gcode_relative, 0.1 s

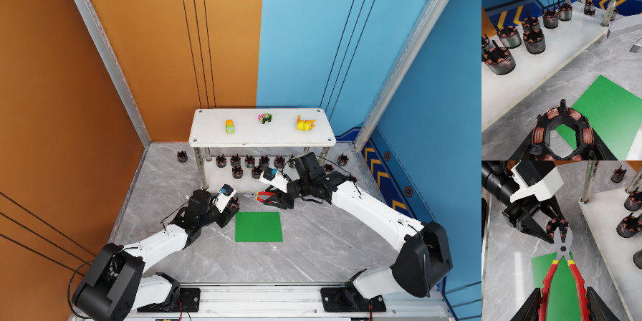R 280 -27 205, 16 75 -65, 97 -23 -3, 47. L 293 99 118, 59 -65 -49, -74 -67 1, 50. Camera -133 65 874, 66 0 -76, 0 -100 0

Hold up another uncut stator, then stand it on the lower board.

T1 G91 G1 X1.3 Y4.1 Z-4.5 A-0.4 B0.1 C0.1 S45.4
T2 G91 G1 X-0.2 Y0.7 Z-0.4 A0.0 B0.0 C0.3 S8.5
